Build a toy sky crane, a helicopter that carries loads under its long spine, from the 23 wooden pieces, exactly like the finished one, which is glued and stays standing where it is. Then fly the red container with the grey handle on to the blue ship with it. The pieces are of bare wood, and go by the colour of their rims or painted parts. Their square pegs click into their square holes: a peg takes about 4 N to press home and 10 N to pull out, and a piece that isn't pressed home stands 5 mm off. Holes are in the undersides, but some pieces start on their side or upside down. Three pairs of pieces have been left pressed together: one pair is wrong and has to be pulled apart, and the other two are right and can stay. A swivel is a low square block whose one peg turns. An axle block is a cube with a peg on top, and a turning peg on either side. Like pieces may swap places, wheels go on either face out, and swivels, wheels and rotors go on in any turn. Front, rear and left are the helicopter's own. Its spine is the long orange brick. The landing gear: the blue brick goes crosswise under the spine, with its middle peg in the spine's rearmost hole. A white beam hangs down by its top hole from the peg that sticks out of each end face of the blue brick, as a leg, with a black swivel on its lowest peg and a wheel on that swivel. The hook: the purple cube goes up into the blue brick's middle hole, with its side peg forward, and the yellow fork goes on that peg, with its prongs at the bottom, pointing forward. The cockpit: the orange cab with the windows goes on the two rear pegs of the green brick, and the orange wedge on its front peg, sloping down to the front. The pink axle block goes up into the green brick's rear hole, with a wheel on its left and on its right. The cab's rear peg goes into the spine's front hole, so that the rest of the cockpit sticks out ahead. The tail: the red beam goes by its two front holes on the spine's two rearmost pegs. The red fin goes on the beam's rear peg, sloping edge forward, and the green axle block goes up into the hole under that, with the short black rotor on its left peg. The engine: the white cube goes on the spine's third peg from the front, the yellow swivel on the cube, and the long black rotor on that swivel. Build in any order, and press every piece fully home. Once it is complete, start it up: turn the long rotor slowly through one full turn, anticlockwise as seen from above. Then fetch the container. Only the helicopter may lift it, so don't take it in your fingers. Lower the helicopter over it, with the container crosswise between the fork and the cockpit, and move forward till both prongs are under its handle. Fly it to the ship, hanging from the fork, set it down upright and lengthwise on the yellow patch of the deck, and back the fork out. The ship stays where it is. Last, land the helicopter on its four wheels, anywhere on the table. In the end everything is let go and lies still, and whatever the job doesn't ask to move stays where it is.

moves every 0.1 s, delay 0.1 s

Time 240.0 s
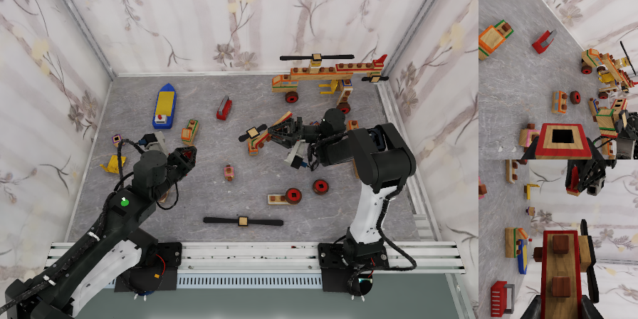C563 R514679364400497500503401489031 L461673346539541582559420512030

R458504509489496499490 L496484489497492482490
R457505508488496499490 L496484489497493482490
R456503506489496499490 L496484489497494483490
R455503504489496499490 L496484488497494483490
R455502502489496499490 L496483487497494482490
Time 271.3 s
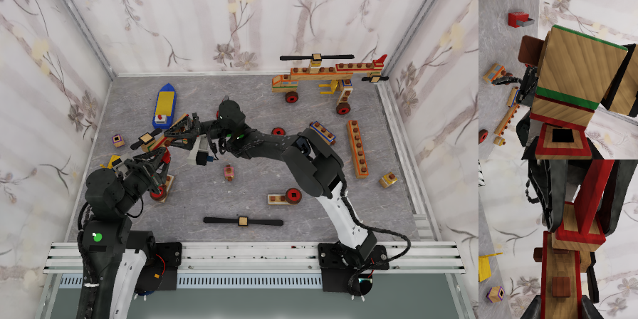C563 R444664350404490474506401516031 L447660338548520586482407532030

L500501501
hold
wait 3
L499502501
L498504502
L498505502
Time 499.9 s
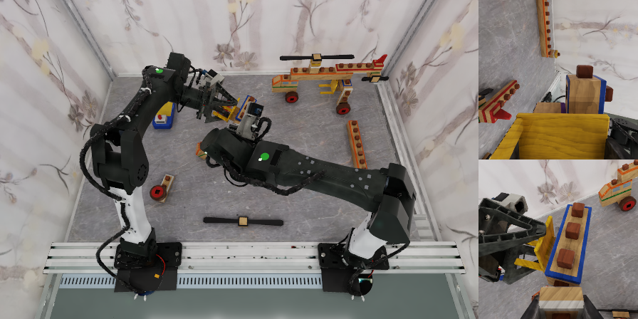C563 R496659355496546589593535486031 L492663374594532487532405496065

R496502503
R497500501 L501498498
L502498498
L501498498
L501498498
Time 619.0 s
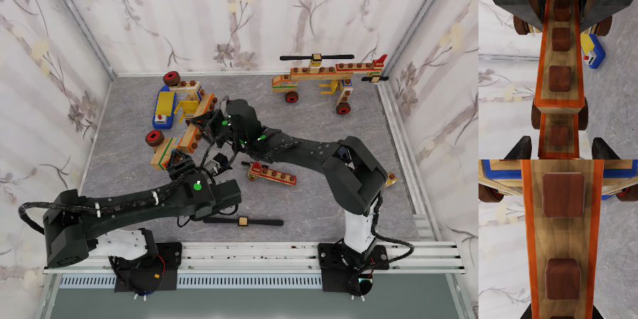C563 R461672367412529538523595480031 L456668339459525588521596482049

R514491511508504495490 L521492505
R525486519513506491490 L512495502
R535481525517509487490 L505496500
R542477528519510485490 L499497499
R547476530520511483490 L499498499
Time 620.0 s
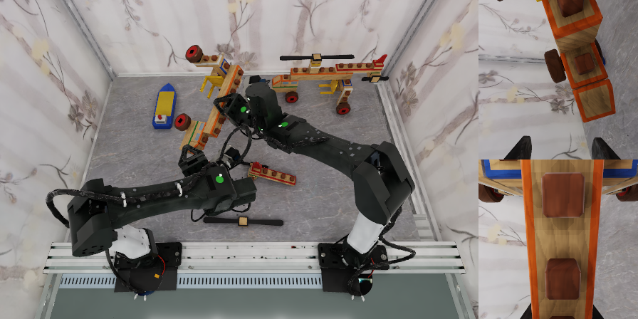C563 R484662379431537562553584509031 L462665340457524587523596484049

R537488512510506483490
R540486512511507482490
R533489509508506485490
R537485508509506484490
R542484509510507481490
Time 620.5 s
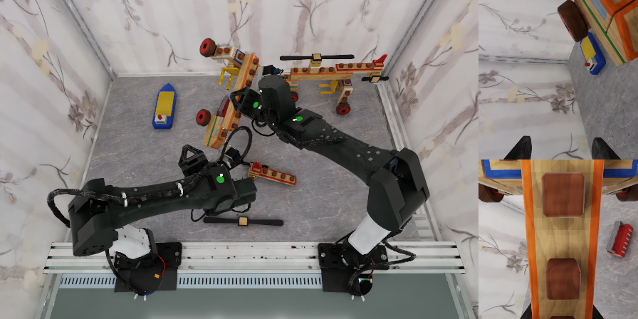C563 R496658382442540571569571516031 L462665340457524587522596484049

R535488507507506485490
R540487507507507483490
R543486506508507481490
R535489505505505484490
R540487504506506482490
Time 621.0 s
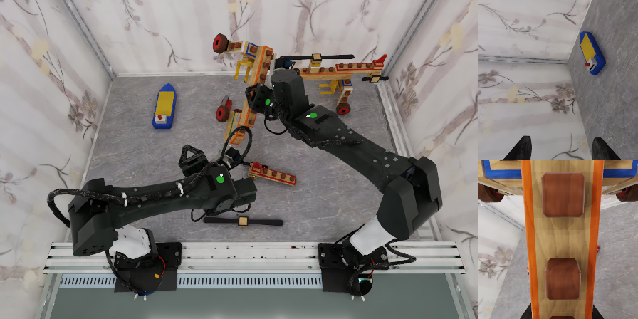C563 R507655383453543577581555519031 L462665340457524587522596484049

R544486503506506480490
R536488502505506484490
R541484501505506482490
R544484499506507480490
R536487499504506483490
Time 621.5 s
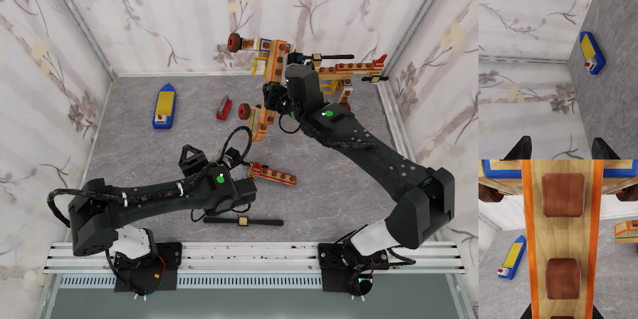C563 R519651383465546581591536519031 L462665340457525587522596484049

R541486498504506481490
R545487497503506479490
R538490498501506483490
R542498498499505481490
R543505498496503479490
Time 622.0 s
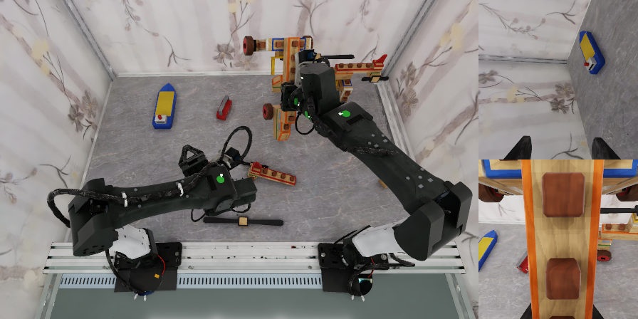C563 R532648382478548585597513518031 L462666340457525587522596484049

R535506498496502483490
R537514497493501483490
R536520495490500483490
R532520495490499485490
R534526491487498485490
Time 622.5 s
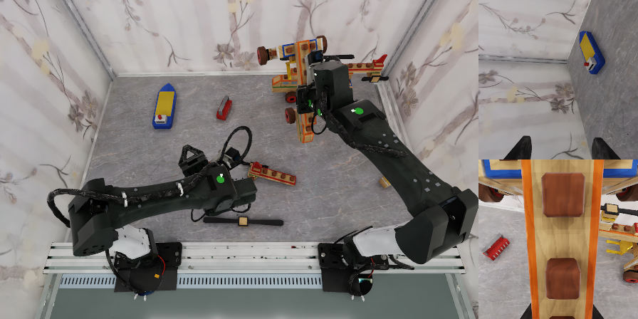C563 R545652381489556582598492519031 L462666340457525587522596484049

R535530488485496484490
R531529487486497486490
R533532483484496486490
R534536480482495485490
R530534480482495487490
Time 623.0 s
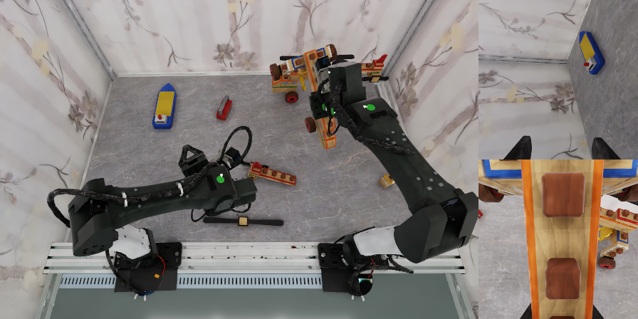C563 R555658380495565576595480524031 L462666340457525587523596484049

R533537476481494487490
R533539472479493488490
R530537472479494490490
R531538467478493490490
R530538464477492491490
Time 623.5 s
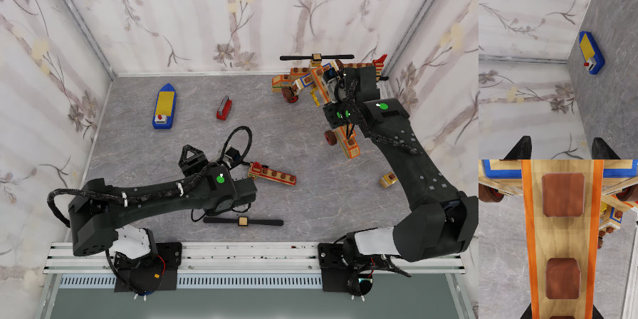C563 R568666375500576565588469536031 L462666340457525587523596484049

R526537463477492492490
R526537458475492494490
R525537454474490495490
R522535454475491497490
R522535449473490498490
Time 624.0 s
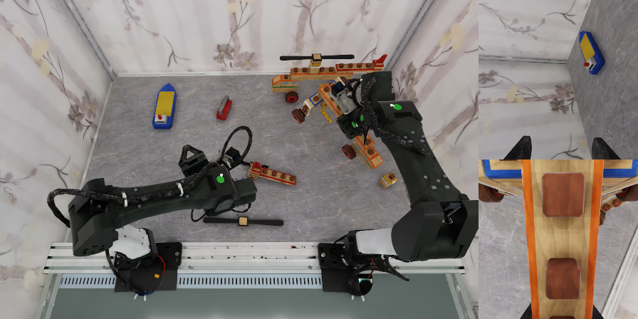C563 R578673368502584554581467548031 L462666340457525587523596484049

R519535444471489500490
R514533445472490502490
R511533439471489505490
R508532435471488507490
R503528438472489508490
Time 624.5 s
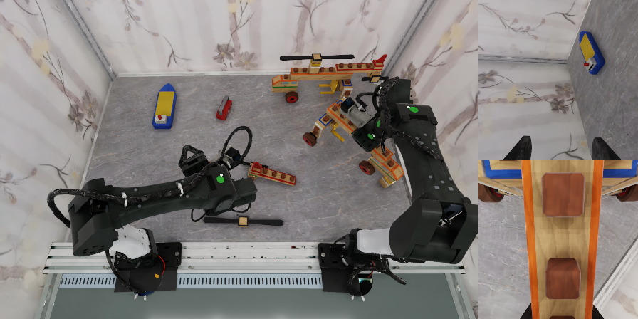C563 R588680357501592538573473563031 L462666340457525587523596484049

R499529440473490509490
R494529444474491511490
R490527449476493512490
R488527455478496511490
R487527461481499510490
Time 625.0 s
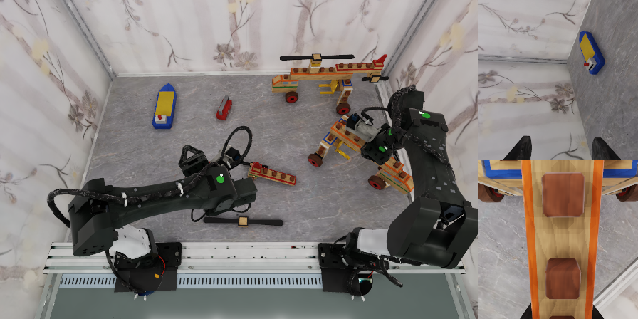C563 R592685348496596528566481573031 L462666340457525587523596484049

R486528464482500510490
R487527465482502510490
R488524467482503509490
R488522468482503509490
R489522469483503509490
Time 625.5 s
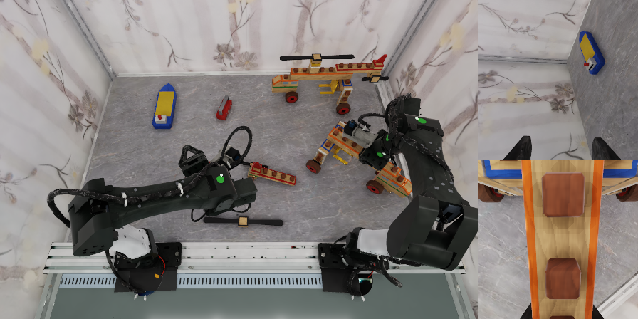C563 R591689347495596527564482575031 L462666340457525587523596484049

R489523468482503509490
R488522468482503509490
R488519468482503509490
R488518468482503509490
R489517468482503509490
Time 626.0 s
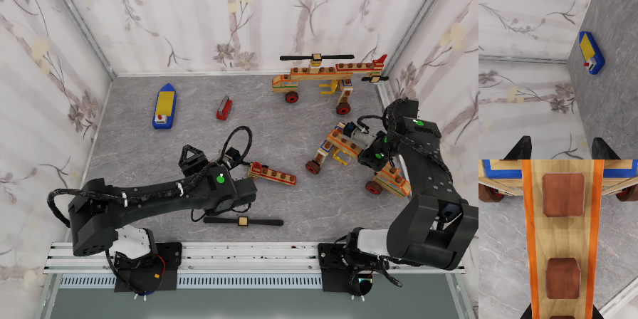C563 R591691347495596528564481575031 L462666340457525587523596484049

R488517467482503509490
R488517467482503509490
R488517467481503509490
R489515468482503509490
R490513470483503508490
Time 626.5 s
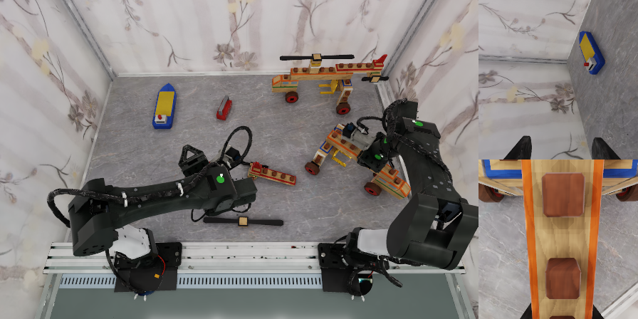C563 R590693346493597525565485575031 L462666340457525587523596484049

R491509473486502506490
R492507474487501504490
R493506477489500503490
R495505481491500502490
R497504485493500501490
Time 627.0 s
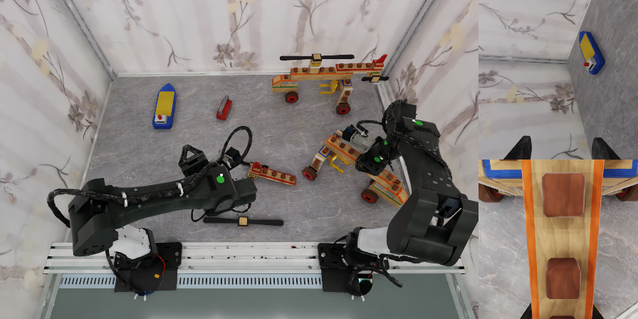C563 R589694342489598518567494574031 L462666340457525587523596484049

R498503489494499501490
R499502492496499500490
R500501495
R501500497
R502500499
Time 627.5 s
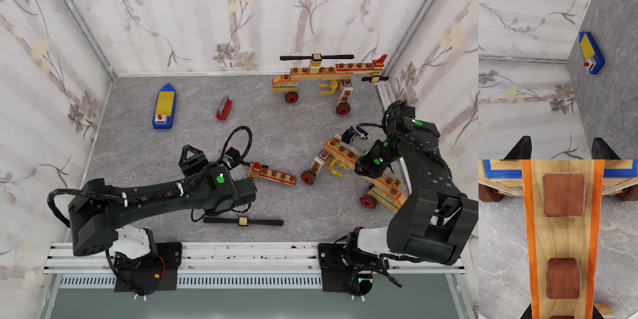C563 R588695340487598514568498573031 L462666340457525587523596484049

R501500499
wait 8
R501500499500500500527
R500500500500500500527
R499500501500500500524
R498499505502502501500
R499499507503503502500
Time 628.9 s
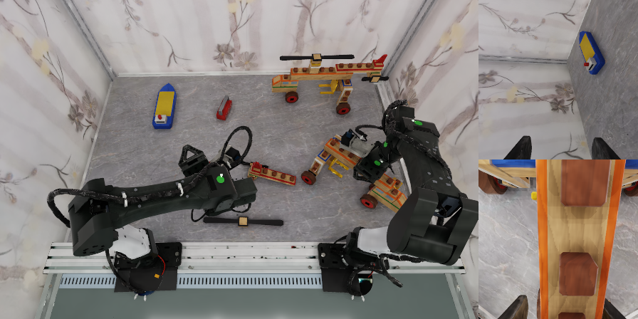C563 R588695338489599511566499575057 L462666340457525587523596484049

R499499507503503502500
R499499508503503502500
R499499508503503502500
R499499508503503502500
R499499507503503502500
R499499506503502502500
R499499504502502502500
R499500502
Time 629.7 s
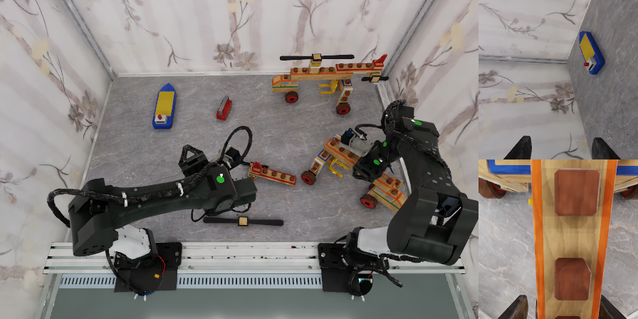C563 R588695340488598513567498575057 L462666340457525587523596484049

hold
hold
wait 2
R502487497
R504474495
R497464502
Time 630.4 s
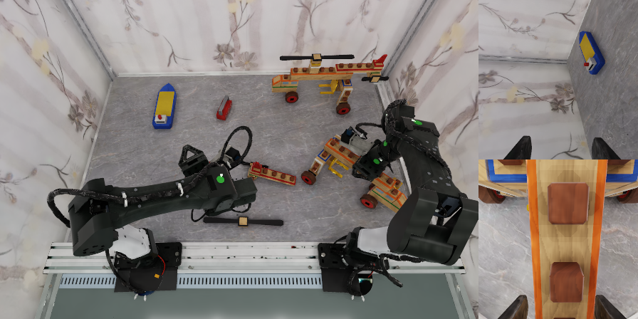C563 R588693341487598515568498573057 L462666340457525587523596484049

R488462507
R476466510498497501500
R469471513496497501500
R465464510497495503500
R464455507499493504500
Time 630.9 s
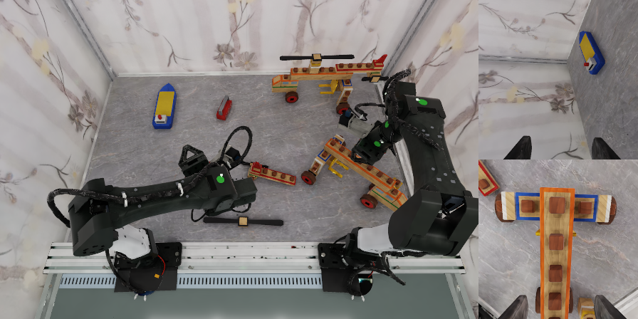C563 R580678348486598517564496577057 L462666340457525587523596484049

R461466501501490506500
R456484497501488507500
R456501493499487508500
R456509494500487508500
R457516495501487508500
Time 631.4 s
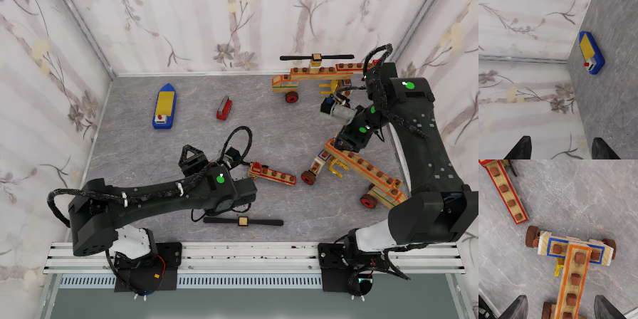C563 R566669350477596518552497585057 L462666340457525587523596484049

R456519496503487508500
R468512498504490506500
R469510498506491507500
R467511497507490508500
R460517493506488509500
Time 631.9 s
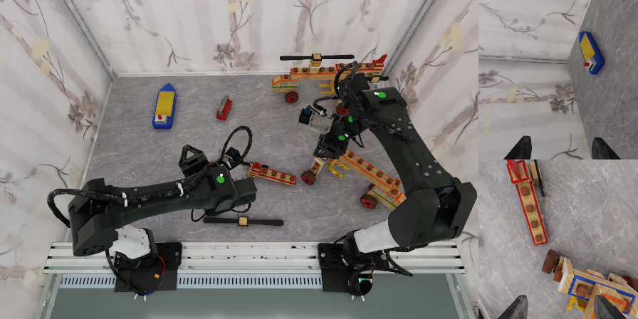C563 R552677348467594513539501592057 L462666340457525587523596484049

R469511496506490507500
R475516499506493507500
R479523501506494506500
R478533498505493506500
R481523500505494505500
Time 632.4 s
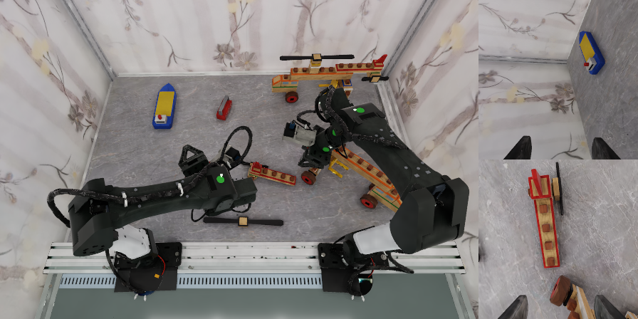C563 R541687345460591510528501596057 L462666340457525587523596484049

R483522501506495505500
R484521501506495505500
R485526496504495505500
R486522496503496504500
R487516499504497504500
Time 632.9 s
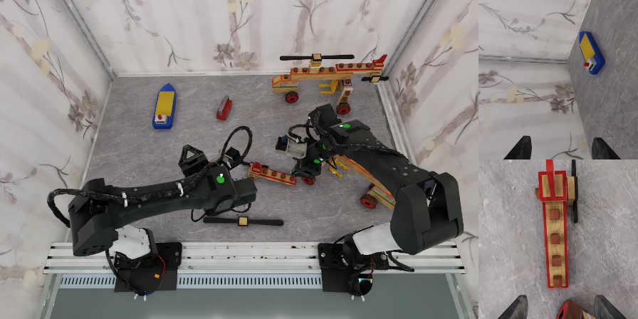C563 R536698343456589510522500598057 L462666340457525587523596484049

R488513501503497503500
R490512501502498503500
R491512500501498502500
R492512499
R492511498
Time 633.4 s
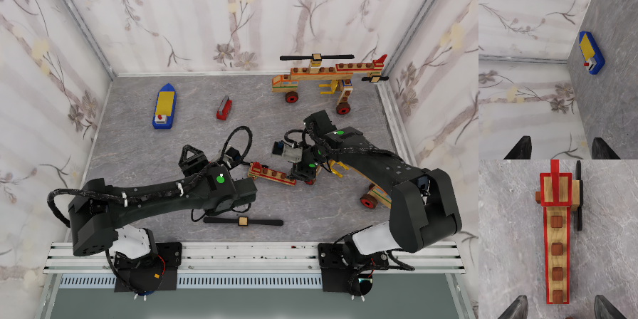C563 R534702343454588511520498598057 L462666340457525587523596484049

R493512498
R493511498
R495509498
R496506498
R497504498
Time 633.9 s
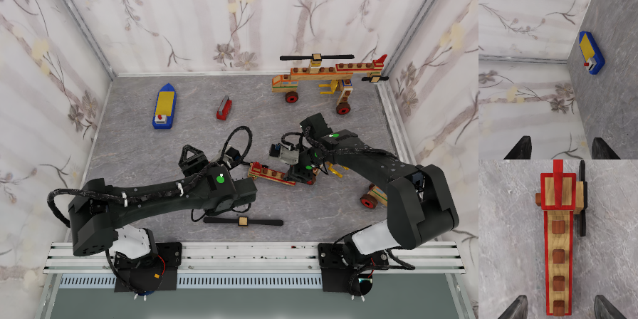C563 R532705343454588511520498598057 L462666340457525587523596484049

R498504498
R498504497
R498504497
R499503498
hold
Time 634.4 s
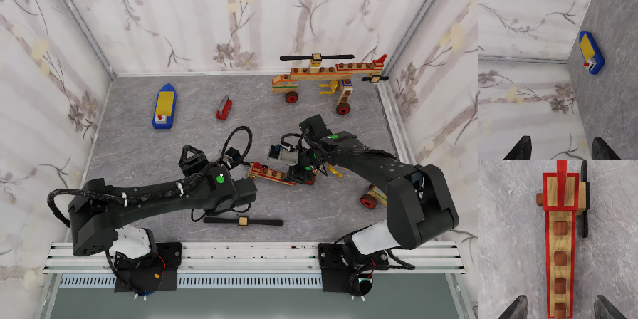C563 R532706343453588511519498598057 L462666340457525587523596484049

hold
hold
hold
R496508500
R493515501
R493515501
